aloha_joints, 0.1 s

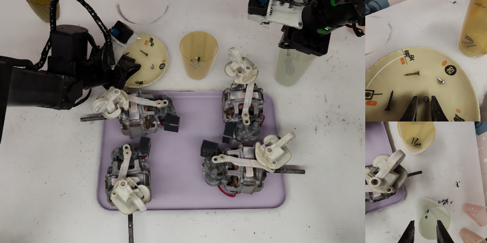R joints 10 108 101 -59 -12 -67, 440 -198 185, 34 26 -90, 93 -24 28, 26. L joints -12 126 65 23 30 21, 491 110 22, 56 -63 -54, -74 -67 1, 16. Camera -2 1 728, 44 -1 -90, -1 -100 0
[-0.218, 2.192, 1.143, 0.394, 0.520, 0.360, 0.17, 0.174, 1.890, 1.766, -1.034, -0.204, -1.164, 0.28]

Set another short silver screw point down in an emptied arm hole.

[-0.218, 2.192, 1.143, 0.394, 0.520, 0.360, 0.18, 0.174, 1.890, 1.766, -1.034, -0.204, -1.164, 0.29]
